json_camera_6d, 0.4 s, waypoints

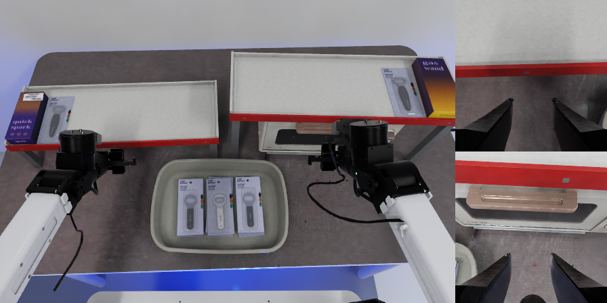R 256 1 752, -2 -21 98, 100 -1 1, 36. L -296 11 805, -1 -22 98, 100 -1 1, 36. Camera 873, 0 -48 -88
{"right": {"position": [0.256, 0.001, 0.752], "rotation": [-0.006, -0.979, -0.206, 1.000, -0.009, 0.015], "gripper": 0.036}, "left": {"position": [-0.296, 0.011, 0.805], "rotation": [-0.009, -0.976, -0.218, 1.000, -0.012, 0.010], "gripper": 0.036}}

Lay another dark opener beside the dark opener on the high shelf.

{"right": {"position": [0.141, 0.084, 0.809], "rotation": [-0.010, -0.975, -0.223, 1.000, -0.014, 0.013], "gripper": 0.036}, "left": {"position": [-0.189, 0.088, 0.822], "rotation": [-0.029, -0.975, -0.220, 0.999, -0.034, 0.017], "gripper": 0.036}}
